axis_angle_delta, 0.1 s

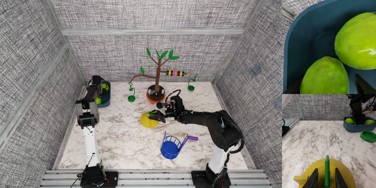R 332 13 128, 4 96 -28, 100 -3 2, 29. L 598 422 40, 53 27 -80, 3 -95 -30, 82. Camera -123 70 887, 64 0 -77, 0 -100 -1

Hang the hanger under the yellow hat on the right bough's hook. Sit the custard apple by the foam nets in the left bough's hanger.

right position: 0.0 0.0 0.1; rotation: 0.69 -0.72 -0.06 0.6; gripper: 1.7
left position: 0.0 0.0 0.1; rotation: 0.11 -0.99 -0.02 0.1; gripper: 6.9
